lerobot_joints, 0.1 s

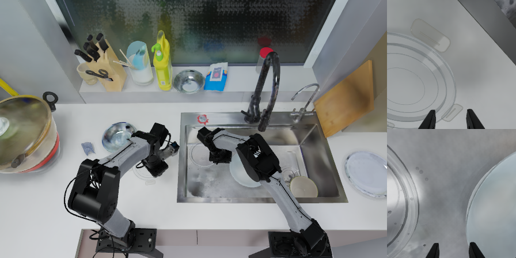R joints 39 154 111 -54 17 46, 378 -70 97, 8 -31 -95, -13 -95 30, 32. L joints -19 94 57 -53 1 27, 253 221 260, 0 -1 -100, -73 -69 1, 34. Camera -104 49 1167, 52 3 -85, 3 -100 -2
{"right_j1.pos": 38.8, "right_j2.pos": 154.0, "right_j3.pos": 110.7, "right_j4.pos": -54.5, "right_j5.pos": 17.0, "right_j6.pos": 46.2, "right_grip.pos": 33, "left_j1.pos": -19.1, "left_j2.pos": 93.5, "left_j3.pos": 56.7, "left_j4.pos": -53.2, "left_j5.pos": 0.7, "left_j6.pos": 27.4, "left_grip.pos": 35}

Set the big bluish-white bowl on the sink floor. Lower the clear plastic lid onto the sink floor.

{"right_j1.pos": 39.3, "right_j2.pos": 158.9, "right_j3.pos": 115.9, "right_j4.pos": -63.7, "right_j5.pos": 20.7, "right_j6.pos": 44.3, "right_grip.pos": 34, "left_j1.pos": -19.1, "left_j2.pos": 93.5, "left_j3.pos": 56.7, "left_j4.pos": -53.2, "left_j5.pos": 0.7, "left_j6.pos": 27.4, "left_grip.pos": 36}
